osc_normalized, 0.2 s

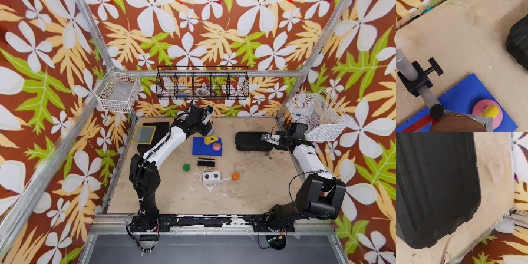R 408 -384 173, 70 0 -72, 70 -18 69, 40. L 441 14 244, 57 -48 -66, -64 -77 0, 40. Camera -125 60 896, 63 1 -78, 0 -100 -1

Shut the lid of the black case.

[0.000, 0.000, 0.000, 0.000, 0.000, 0.000, 0.12, 0.000, -0.002, -0.043, 0.000, 0.000, 0.000, 0.22]
